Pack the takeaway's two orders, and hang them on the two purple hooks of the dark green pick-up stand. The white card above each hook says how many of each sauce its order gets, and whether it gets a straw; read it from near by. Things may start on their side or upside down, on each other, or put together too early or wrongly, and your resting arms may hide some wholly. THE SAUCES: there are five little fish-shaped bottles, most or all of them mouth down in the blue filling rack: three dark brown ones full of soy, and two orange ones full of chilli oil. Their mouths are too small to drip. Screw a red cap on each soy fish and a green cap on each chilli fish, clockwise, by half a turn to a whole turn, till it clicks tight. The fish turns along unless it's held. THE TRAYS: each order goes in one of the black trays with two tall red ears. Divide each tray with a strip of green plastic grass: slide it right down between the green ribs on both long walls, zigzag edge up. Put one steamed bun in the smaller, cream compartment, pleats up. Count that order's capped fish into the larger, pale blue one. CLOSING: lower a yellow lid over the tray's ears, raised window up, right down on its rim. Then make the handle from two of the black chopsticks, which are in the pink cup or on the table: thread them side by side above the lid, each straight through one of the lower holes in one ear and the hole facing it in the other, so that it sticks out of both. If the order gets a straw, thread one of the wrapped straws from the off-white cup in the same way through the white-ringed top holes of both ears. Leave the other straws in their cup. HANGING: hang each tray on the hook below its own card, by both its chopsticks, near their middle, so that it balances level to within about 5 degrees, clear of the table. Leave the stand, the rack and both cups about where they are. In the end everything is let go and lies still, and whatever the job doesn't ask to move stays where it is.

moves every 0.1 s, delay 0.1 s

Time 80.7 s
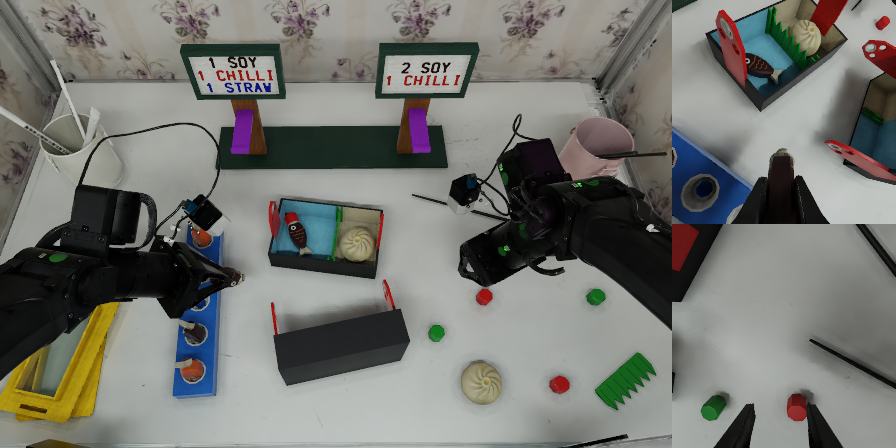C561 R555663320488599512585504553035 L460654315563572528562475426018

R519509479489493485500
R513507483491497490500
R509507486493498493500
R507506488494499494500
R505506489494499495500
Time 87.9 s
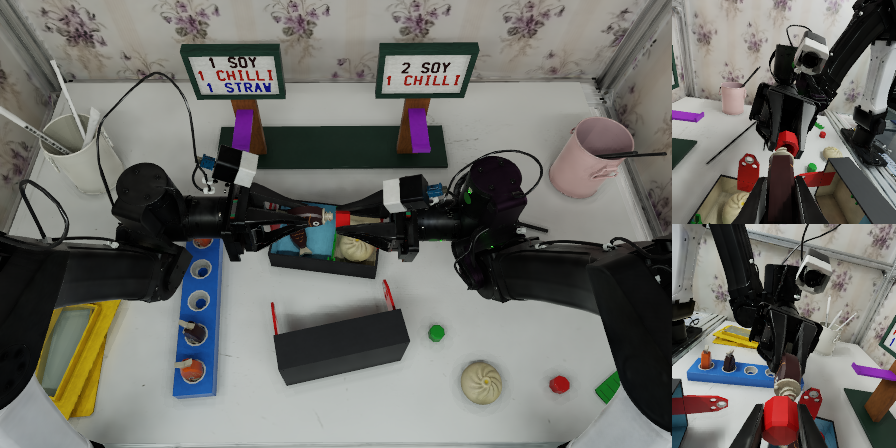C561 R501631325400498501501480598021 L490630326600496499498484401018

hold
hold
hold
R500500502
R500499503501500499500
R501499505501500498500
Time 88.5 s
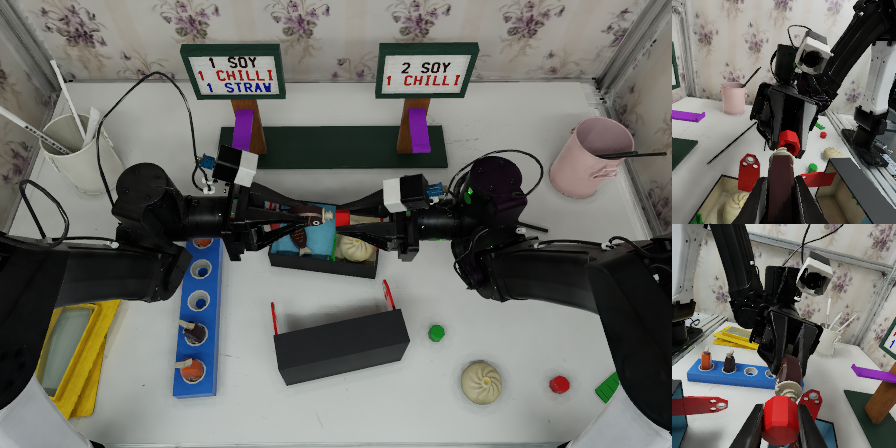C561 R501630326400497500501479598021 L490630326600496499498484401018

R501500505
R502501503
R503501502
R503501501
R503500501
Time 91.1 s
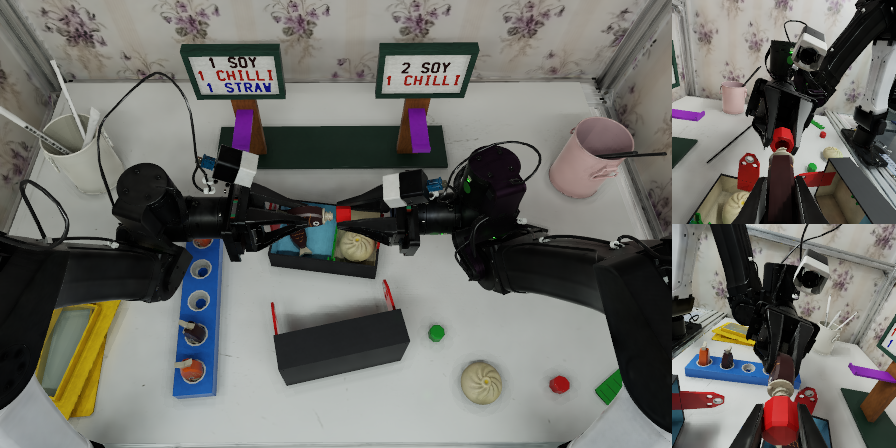C561 R501630327400500500500478597021 L490630326600496499498483401018

L501500500
hold
R497501500500500500500 L503500500499500500500
R495501500 L504500501
R493501500506500500500 L505500501487500500500
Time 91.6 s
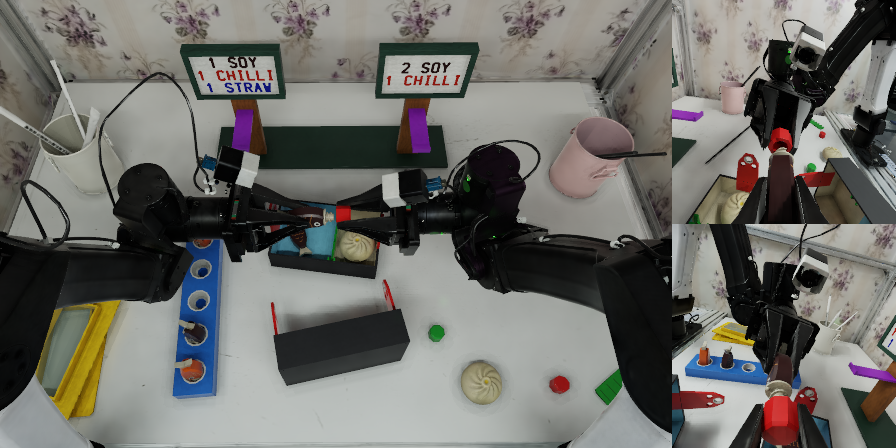C561 R501630327400500500500478598021 L491630326600496498498483401018

R492501501510500500500 L504499502475500500500
R492502500528500501500 L503499503456500499500
R492502500544499501500 L503498503441500499500
R492502500560499502500 L503497502431500499500
R492502499569499502500 L503497502425501499500
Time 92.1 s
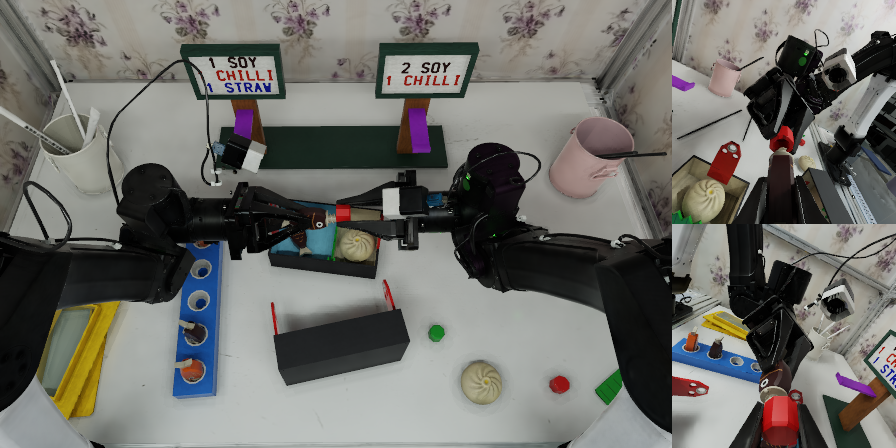C561 R501630328400500499499446584021 L491631326600496500498437422018

R492502499575499502500 L503495501423501498500
R492502499578499502500 L503493500422501498500
R492502499578499501500 L503491500435501498500
R492502499576499501500 L503490499447501498500
R492502499549499501500 L503488499485501499500
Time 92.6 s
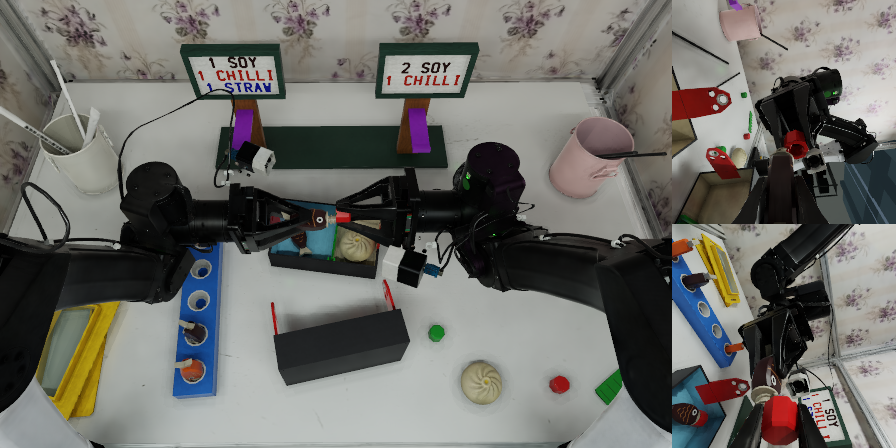C561 R501631328400501498499400510021 L491633328600499505499400500018

R492502498522499500500 L503487498518502499500
R492502498484500499500 L503486498549502500500
R493502498456501499500 L503486498568502500500
R493502498436501498500 L503486497580502500500
R493502498425501498500 L503486497586502500500
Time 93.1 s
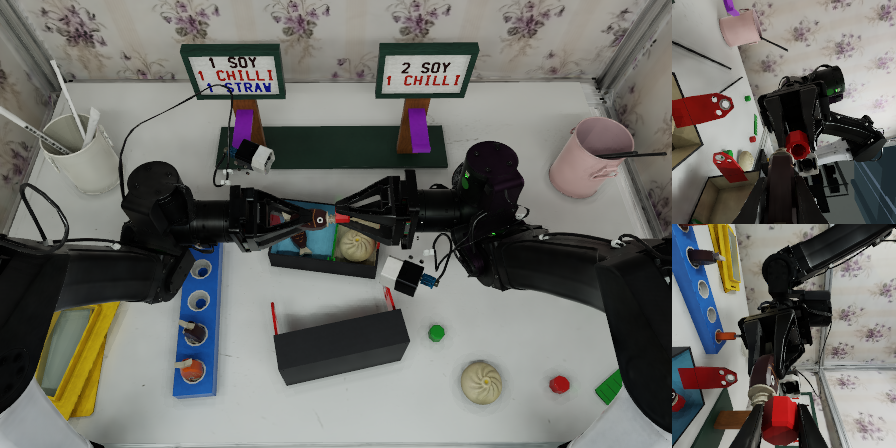C561 R501630328400501498499402519021 L491633328600499504500407463018

R492503497419500498500 L503487497589502500500
R492504496416500498500 L503488498590502500500
R493505495414500498500 L503490498591501500500
R493506495413500498500 L503492498591501500500
R492506495413500498500 L503493499590501500500
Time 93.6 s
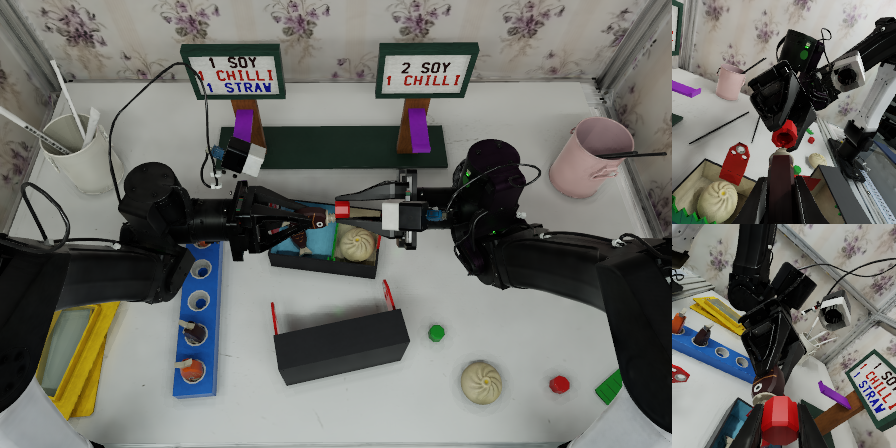C561 R501629328400500500500458591021 L491631327600497500500479402018

R492507495413500498500 L503494499590501501500
R493507496414500498500 L503494500589501501500
R493507496414500498500 L503494501589501501500
R493508495414500499500 L503495501587501501500
R493507495414500499500 L503496502586501501500
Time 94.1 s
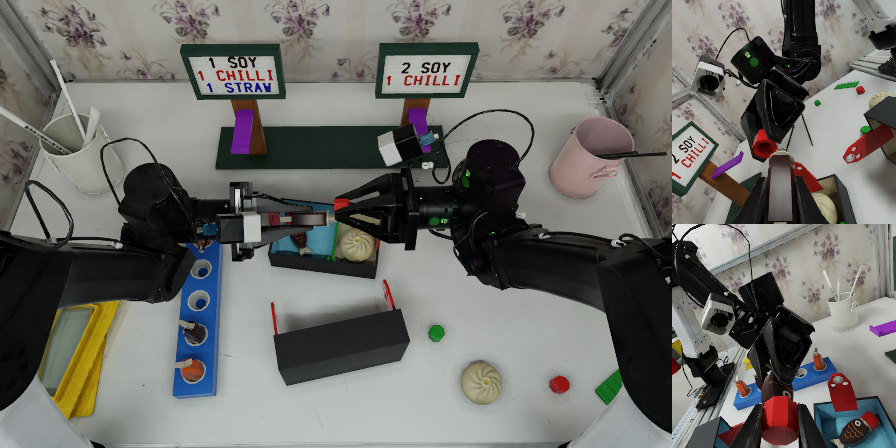C561 R500628328400501502502554584021 L491632326600499497499574432018

R493508495416500499500 L503496502578500501500
R494509495418500498500 L502496502570500501500
R494509495433500498500 L502496502551500501500
R494510494447500499500 L502495502535501500500
R494509494466499499500 L501493503521500500500
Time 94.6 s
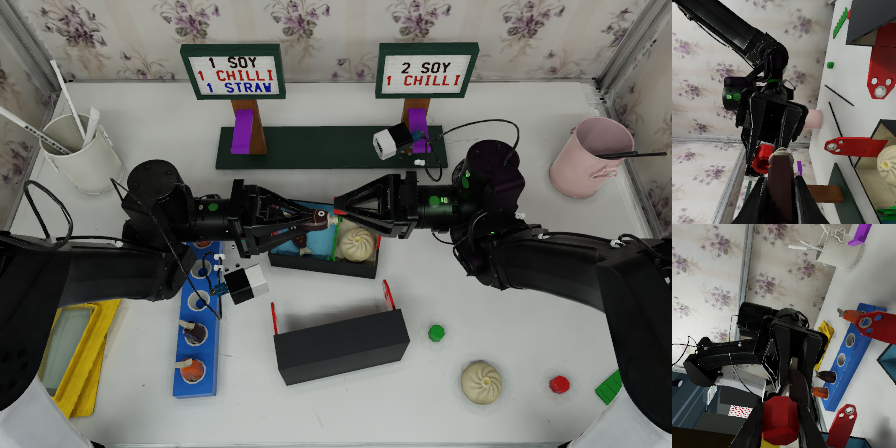C561 R500628329400502504502599513021 L492633326600502497498600500018

R494509493479499499500 L501492504512500500500
R494509493489498499500 L501492504507500500500
R494509492493498499500 L501492504505500499500
R494508492496498500500 L501491504504500499500
R494508492496498500500 L501491504503499499500
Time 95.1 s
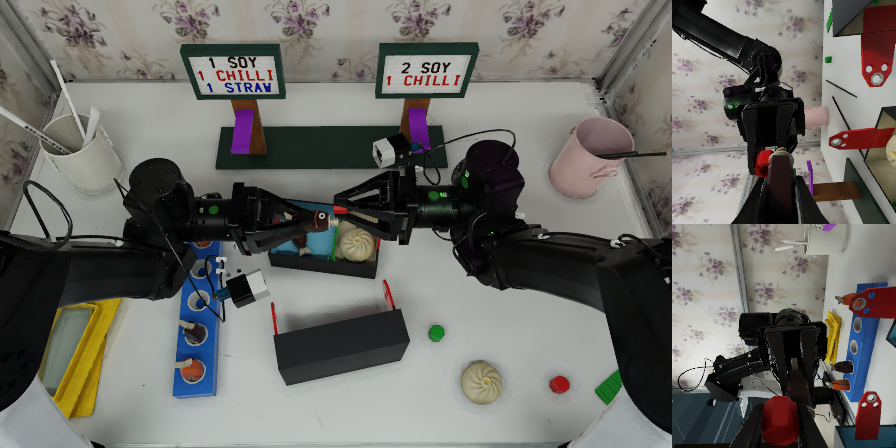C561 R500628330400502504502600497021 L492633326600502495498600509018

R495508492498497500500 L500493504
R495508492498497499500 L500494504
R496507492499497499500 L500494505
R497505493499497500500 L500495505501497499500
R498503494500497500500 L500496505
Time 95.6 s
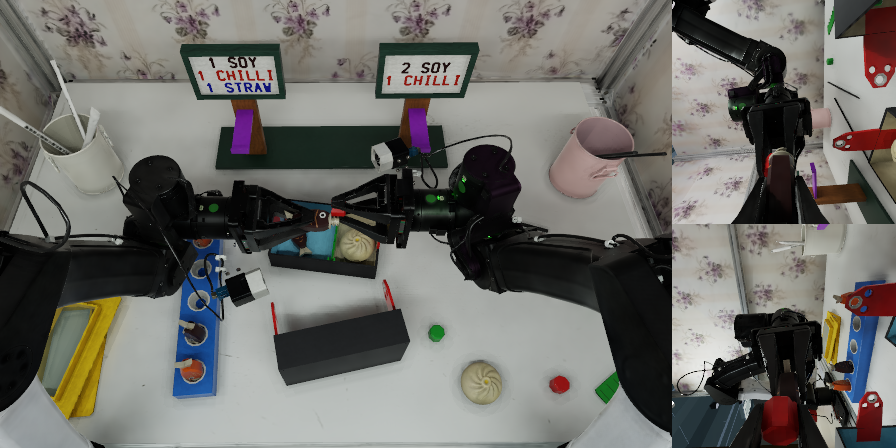C561 R499629330400502505502600496021 L492633326600502494499600510018

R498503494499497500500 L500496505
R498503494499497499500 L500496505
R498503494499497499500 L500496504
R498503494499497499500 L500496504
R498503494499497499500 L500496504
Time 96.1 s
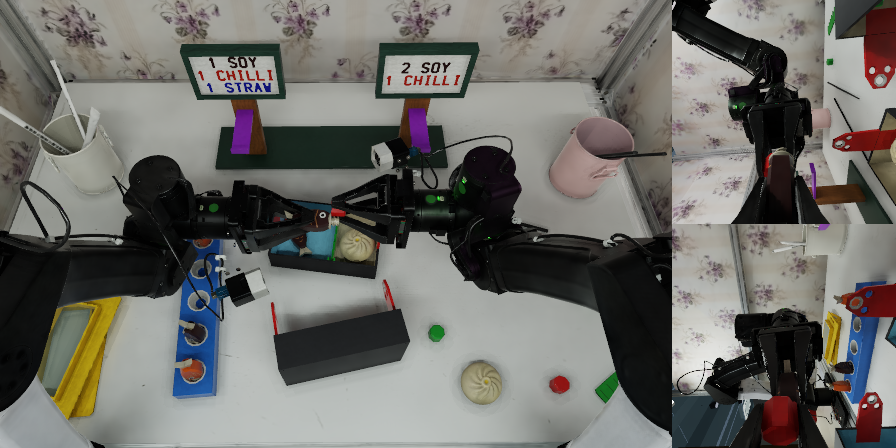C561 R499629330400502505502600496021 L492633326600502494498600509018

R498503494499497499500 L500496504502498500500
R498503494499497499500 L500496504502498500500
R498503494499497499500 L500496504502498500500
R498503495499497499500 L500496504502498499500
R498503495498497499500 L500496504503498499500
R502503495498497499500 L497496504503498499500
R506503495498497499500 L493496504503498499500
R511502495503497499500 L488495503498498499500
R517501495508497499500 L483495502493499499500
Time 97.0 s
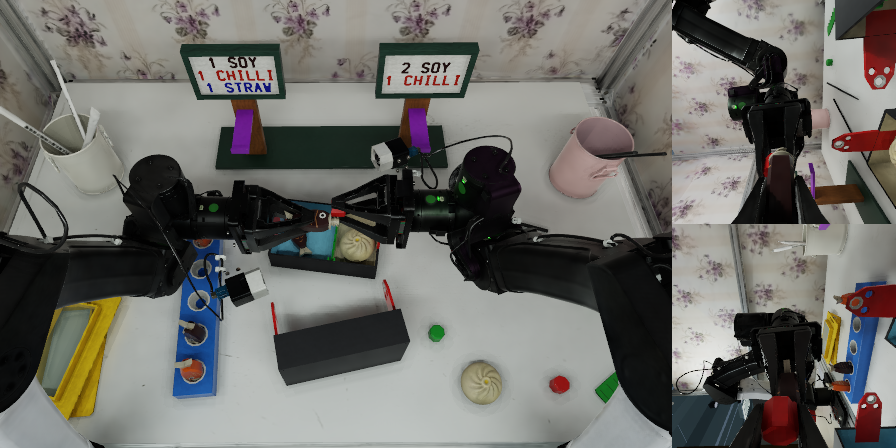C561 R499629329400502505502600498021 L492633325600502494498600507018

R516497494526497500500 L484491502475499499500
R516493495542498500500 L484487503458498499500
R514490497556498501500 L485484505444497499500
R512487497565498501500 L487484505435497500500
R510484498571499502500 L489488507429497500500
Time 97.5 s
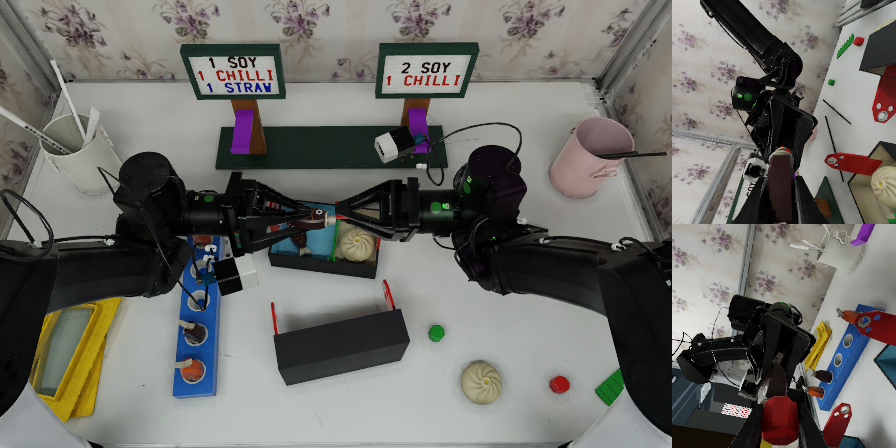C561 R501630325400502499501591541021 L490626327600499497500594465018

R509476507577503505500 L495496497422503499500
R509470513580507507500 L499503489418507499500
R509468517581509507500 L499503487418509499500
R509468519579510507500 L500502486420510499500
R508468520577510508500 L500503486422510499500
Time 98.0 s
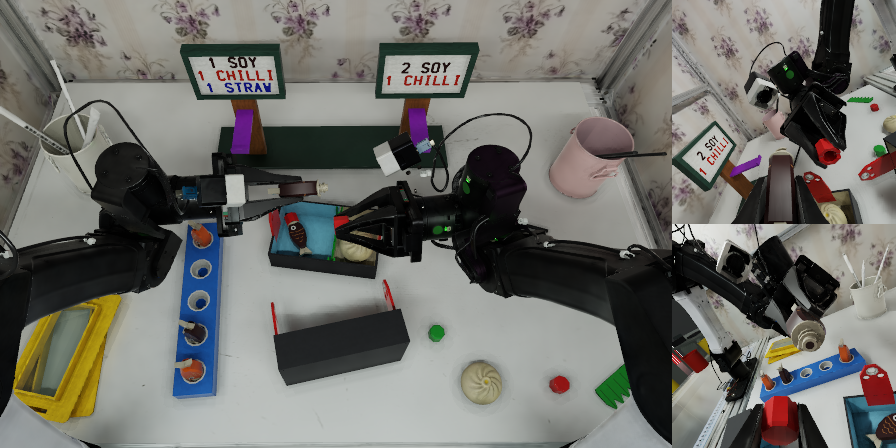C561 R500627321400500492492529595021 L489618329600494504505535406018

R508470522562510507500 L501508486435510500500
R508473523548511506500 L501512485447510501500
R509475523532511504500 L501515485464510502500
R509476523521511504500 L501516486477509503500
R509477523514511503500 L500516486486509503500
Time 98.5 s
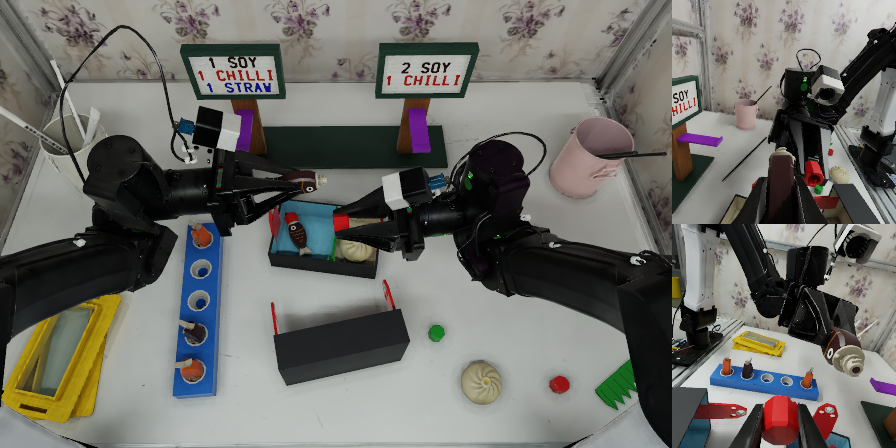C561 R500625321400500490491479597021 L488615330600494506505481402018

R509478523510511503500 L500515485490509503500
R509478523509511503500 L501514484493509503500
R509478523508511503500 L501514484494510503500
R508480521506511502500 L501513484495509502500
R507487517504509502500 L500511486497508502500
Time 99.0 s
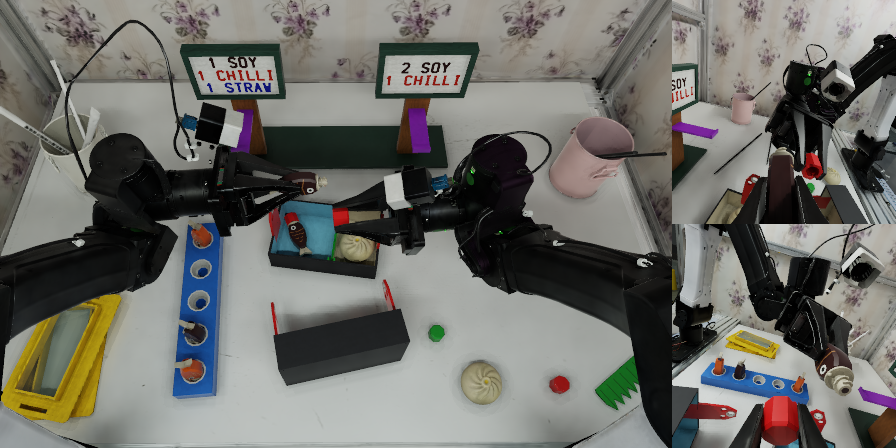C561 R501621322400498493494472596021 L489616329600495505503475403018

R505494512502507501500 L500510488497507501500
R502500507500504500500 L500509491498505501500
R501502503 L500507495499503501500
R500502501 L500504498
L500503501
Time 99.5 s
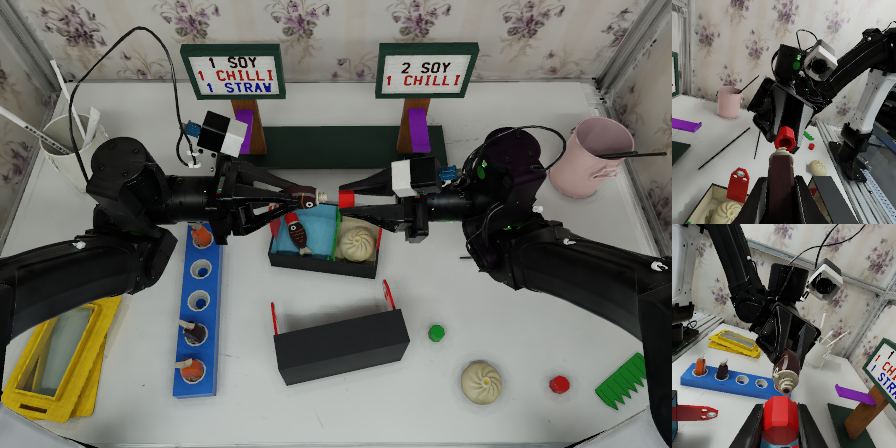C561 R502619326400498500500469595021 L488618326600496498497473404018

L500503502
L500503502
L500503502
L500503502
L500502502
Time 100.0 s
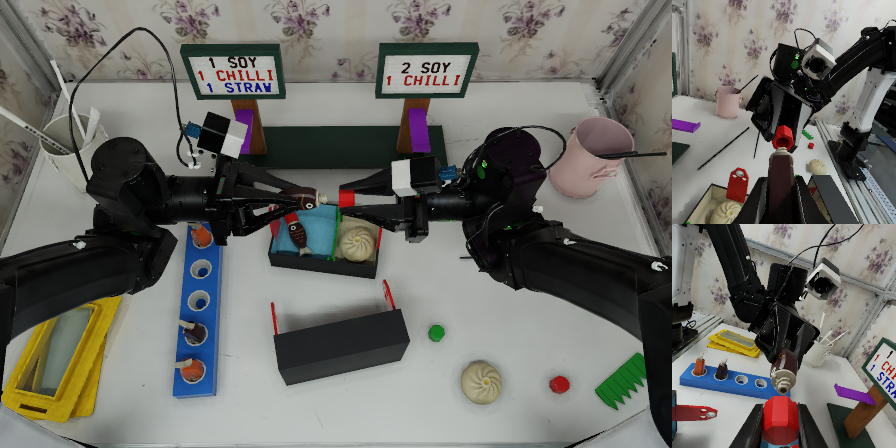C561 R502619326400498500500469595021 L488618326600496498497474404018

L500502501
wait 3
R498501500
R496501500499500498500
R493501501
R492499502500500497500
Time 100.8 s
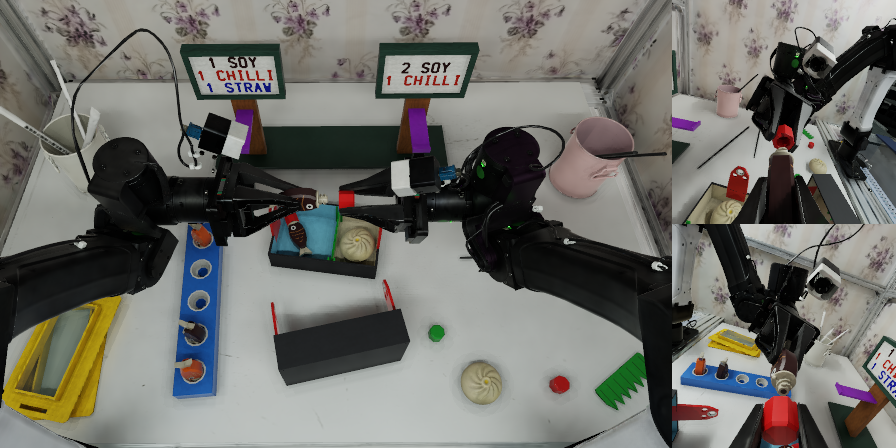C561 R502620326400499500500471596021 L488619326600496498497473404018

R494497502
R494497500
R495498498
R495497498
R495495498
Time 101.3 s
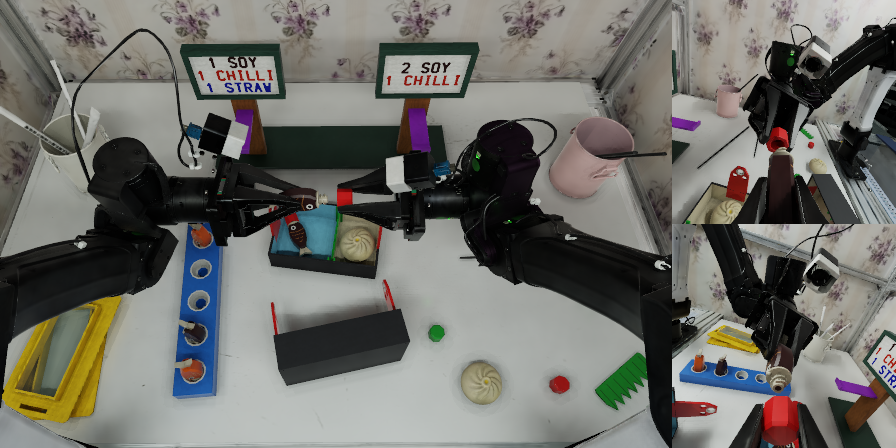C561 R501621327400501500500471596021 L488619326600496498497473404018

R496495498
R496495498
R498495499
R499496499
R500497499
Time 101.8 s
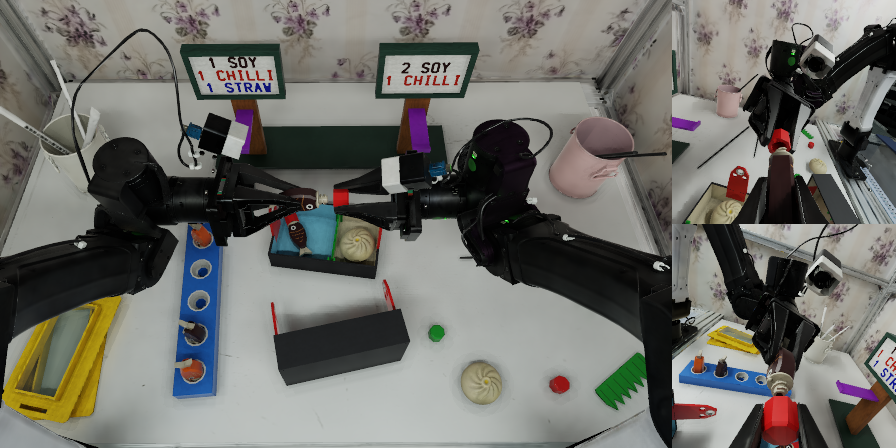C561 R500620327400501500500470596021 L488619326600496498497473404018

hold
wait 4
R499501499 L501500500
R496501499499500499500 L503500500
R494501499 L505499501499500500500
R491500499504499499500 L505499501487500499500
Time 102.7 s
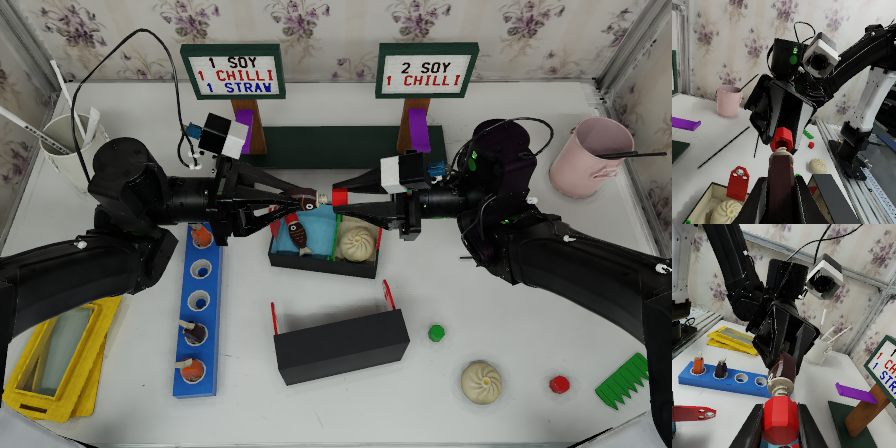C561 R499620326400501500499470596022 L488619326600496499498473404018

R491500500509500500500 L505499501475500499500
R493500501527499501500 L504498501456501499500
R493500500543498501500 L504498500442502498500
R493500499560497501500 L504498499431503498500
R493500498570497501500 L504498499425503498500
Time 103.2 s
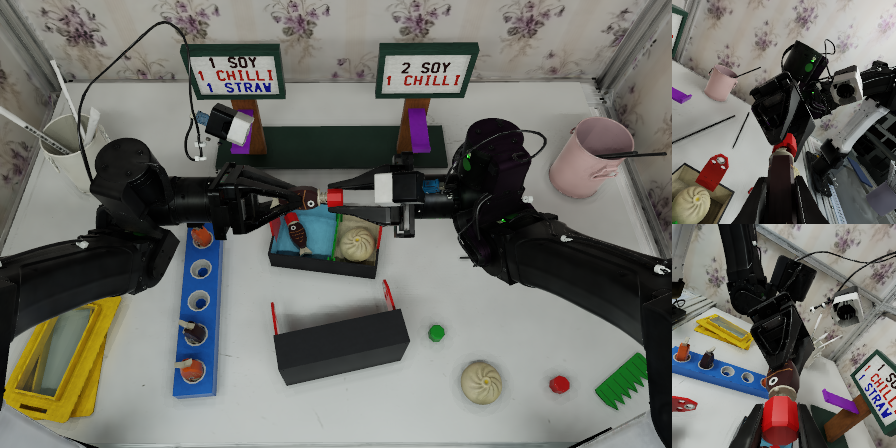C561 R498620327400502501499442581021 L489619327600496501498430428018

R493500498576497501500 L504498498422504498500
R494500498579496501500 L504498498420504498500
R495499497578496501500 L504497498432504498500
R496499497576496501500 L503497499444503498500
R496499497549497501500 L503496499481502499500
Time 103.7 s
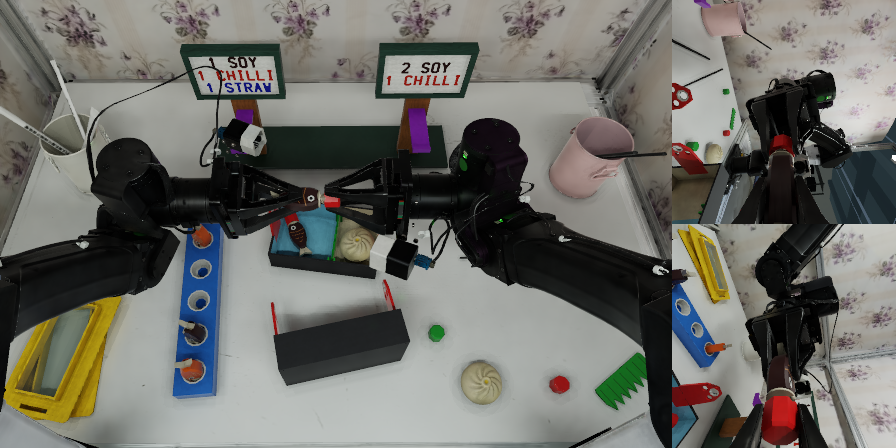C561 R498620328400503501497400504021 L489619328600497503496400506018

R496499497523497501500 L504496499514501500500
R496499497485498500500 L504495499544500501500
R496499497457499500500 L504495499563500501500
R496499497437499500500 L504495499575500502500
R496498497427500500500 L504495499581499502500
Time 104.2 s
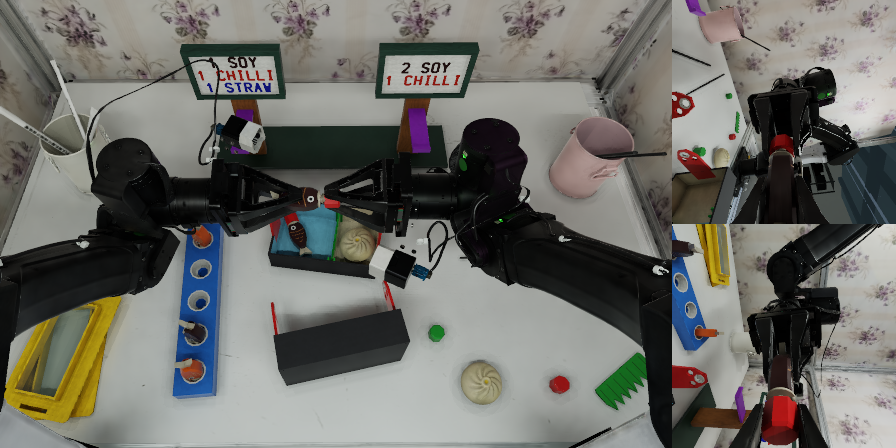C561 R497620328400503501497401514021 L489619327600496502497405468018

R496498497421500500500 L504496499583499502500
R496498497419500500500 L503496499584499502500
R497498497418500500500 L503496499584499502500
R497498497417500501500 L503497499585499502500
R497498497417500501500 L502497499585499502500
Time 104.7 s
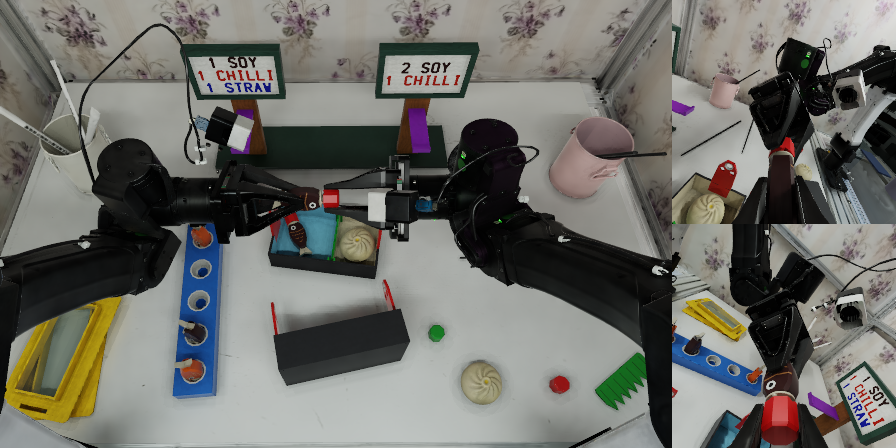C561 R497620327400503502501455589021 L489619326600496499499474403018

R497498498417500501500 L502497500585499502500
R497498498418500501500 L502498500584499502500
R498498498418500501500 L502498500583498502500
R498499499418500501500 L502499500583498502500
R498499500418501501500 L502499501584498502500
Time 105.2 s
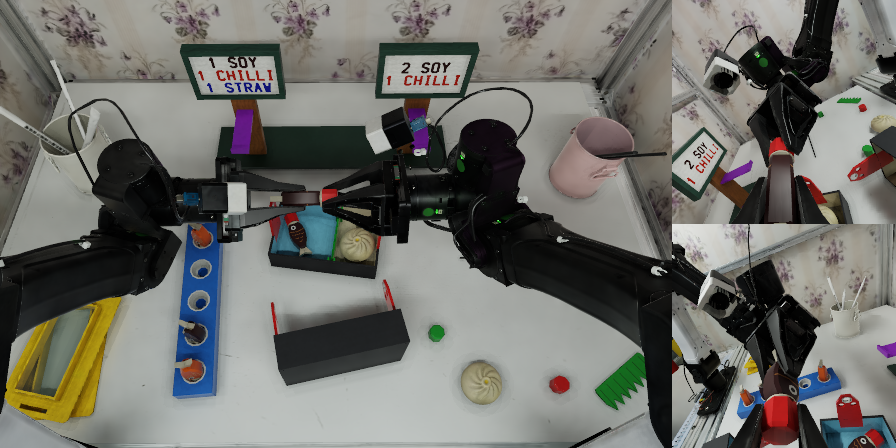C561 R497619326400503503504545589023 L490620326600498499500563423018

R499501499413501500505 L502499500582498502500
R499503498410500500500 L502498500578499502500
R499504496424499500500 L502498500558500501500
R499504495437497500500 L502498500542500501500
R499504494458496500500 L502498501524500500500
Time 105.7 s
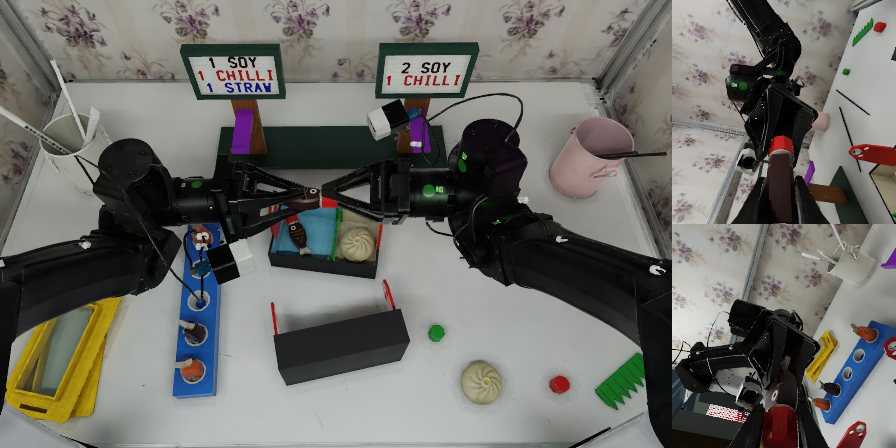C561 R497618328400503506505596526022 L490620326600500499500599486018

R499504494472496501500 L502499502517500500500
R499503494481496501500 L501499502512500500500
R499504493487496501500 L502499503510500500500
R499504493491496501500 L502500503507500500500
R499504493493496501500 L501500503505500500500
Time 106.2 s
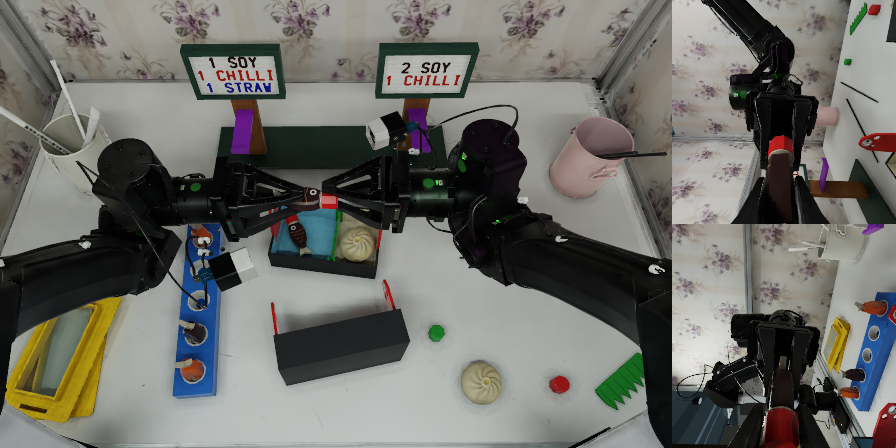C561 R497618328400504506504600506023 L490620326600500498500600499018

R499503494496496500500 L501499503
R498502494498496500500 L501498503
R498501494500496500500 L501498502
R498501494501496500500 L501498502
R498501494501496500500 L501498502
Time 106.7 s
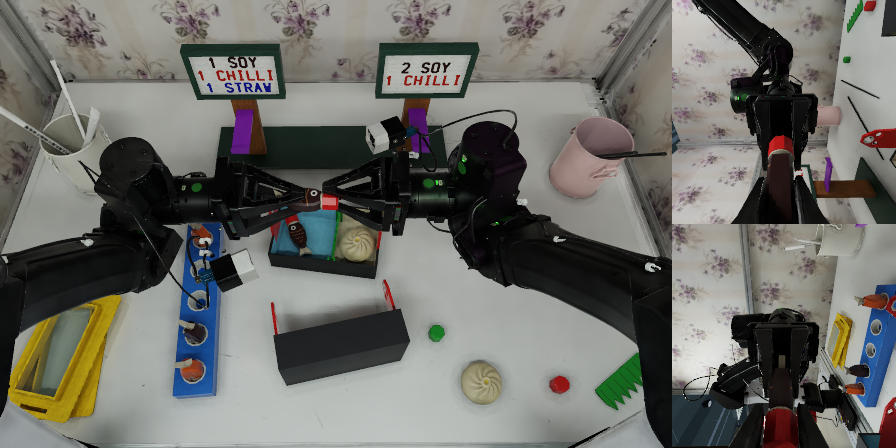C561 R497619328400503505503600501022 L490621326600500497500600502018

R499501494501497500500 L501498502
R499501495501497500500 L500498502
R498501495501497500500 L500498503
R498501495501497500500 L500498503
R498501496 L500498503
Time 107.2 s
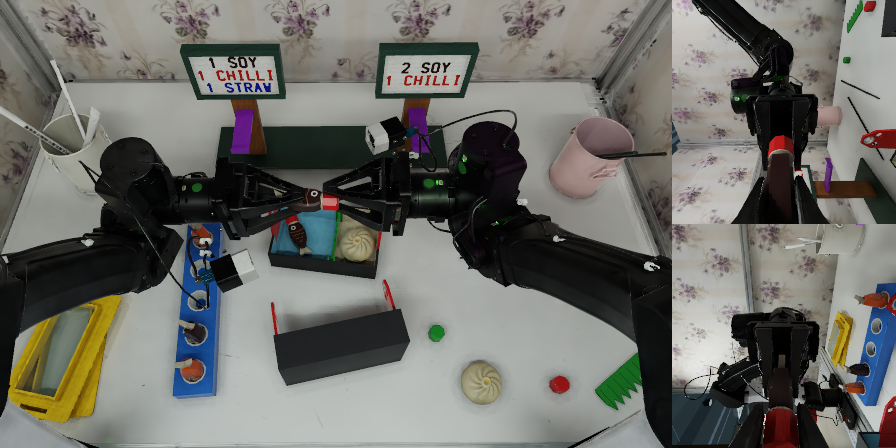C561 R497619328400503504503600501022 L490621326600500497500600502018

R499501496 L500498503
R499500496 L500498503
R498500497 L500498503
R498501497 L500498503
R498500497 L500498503
R498500497 L500498503
R498501497 L500498503
R498500497 L500498503
R498500497 L500498504
R498500497 L500498503
R498501497 L500498503
R498500497501499500516 L500498504
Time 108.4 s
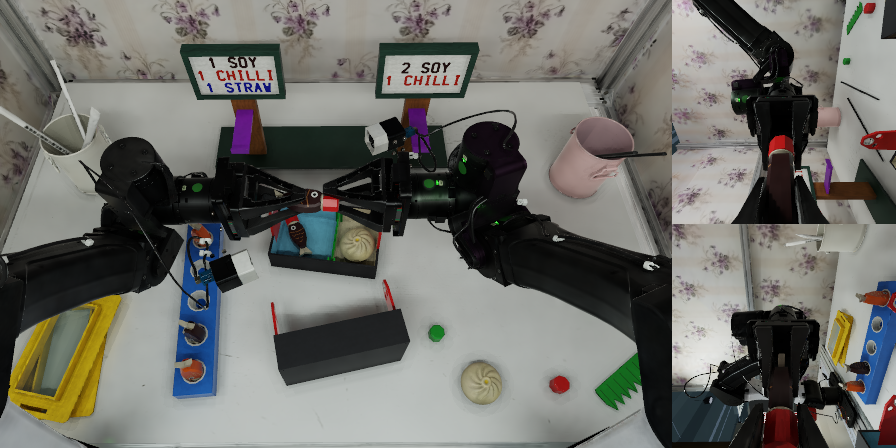C561 R497619328400503503503600501022 L490620326600500496500600502018

R498500497501499500516 L500498504
R499501501501501500510 L499499503
R505501516501508499500 L498502495
R507501521501511499500 L498503492498503501500
R506501519501510499500 L498503492499503501500
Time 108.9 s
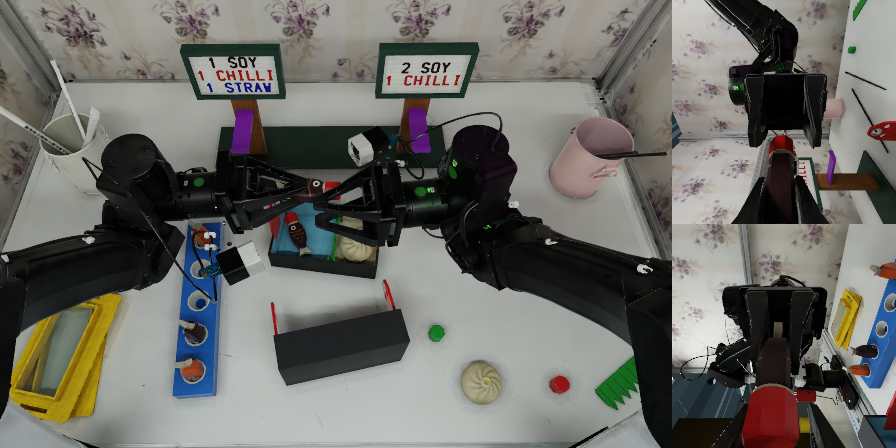C561 R494619322400503492502600502037 L491619329600499502501600502018

R514501517500509499500 L499503492499503501500
R520501512500507499500 L499502492499503501500
R534498505502508498500 L499504495489499500500
R543496498504510497500 L499505499479494500500
R546490491510515492500 L500509504460485500500
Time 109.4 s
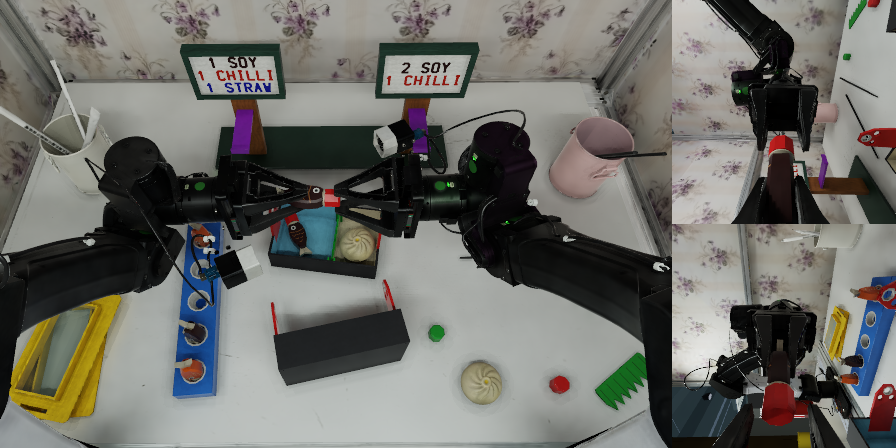C561 R505620327400505505505600502037 L490623327600501501499600491018

R542487487515519487500 L500510511446477500500
R539491486517521480500 L501514515435470500500
R539499488516523475500 L500519519430465500500
R542512491512521468500 L498525522428460500500
R545517493510520462500 L495530522428456501500
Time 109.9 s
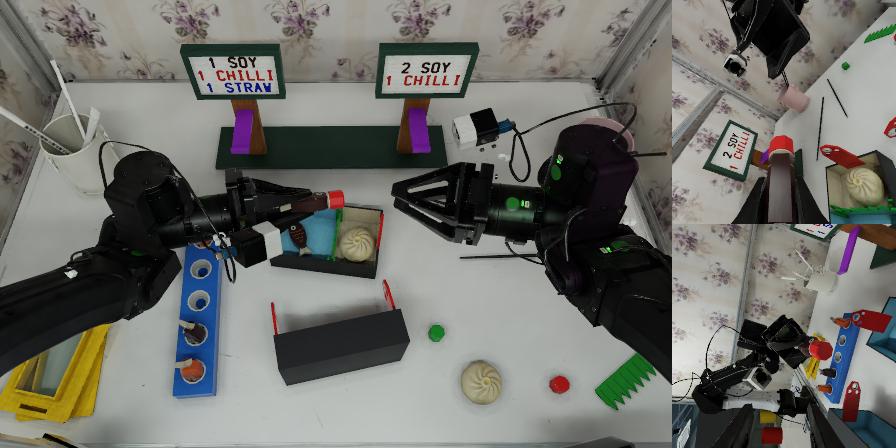C561 R520610321407518532527593524037 L492626328595514527510569428018

R548524491510515455500 L493532523432452501500
R552533486509512450500 L492527524438449501500
R557547482507506443500 L490524524446445501500
R561556479504501438500 L487523523452442502500
R563559477501493435500 L485525522460439503500
